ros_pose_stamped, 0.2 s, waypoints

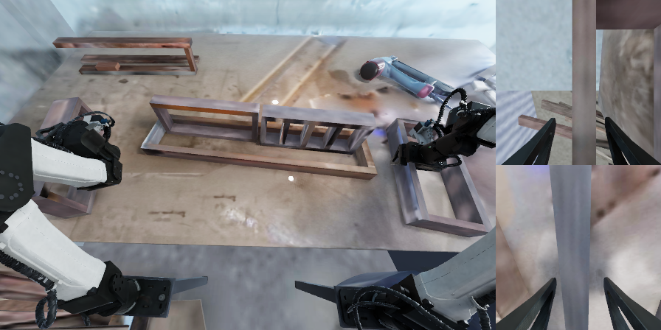R 396 -496 34, 21 -1 -98, -20 -98 -4, 66. L 362 581 157, 22 97 0, 1 0 -100, 67. Camera 64 11 570, 50 3 -87, 4 -100 -1
right_pose: {position: {x: 0.3964, y: -0.4959, z: 0.0337}, orientation: {x: -0.989, y: 0.102, z: -0.107, w: 0.008}}
right_gripper: {position: 0.0663}
left_pose: {position: {x: 0.3625, y: 0.5814, z: 0.1567}, orientation: {x: -0.702, y: 0.077, z: -0.082, w: 0.704}}
left_gripper: {position: 0.0674}

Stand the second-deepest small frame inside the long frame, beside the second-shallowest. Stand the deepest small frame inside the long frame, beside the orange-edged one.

right_pose: {position: {x: 0.3928, y: -0.4956, z: 0.0308}, orientation: {x: -0.991, y: 0.096, z: -0.094, w: -0.004}}
right_gripper: {position: 0.0633}
left_pose: {position: {x: 0.3613, y: 0.5824, z: 0.1531}, orientation: {x: -0.707, y: 0.075, z: -0.071, w: 0.699}}
left_gripper: {position: 0.0638}
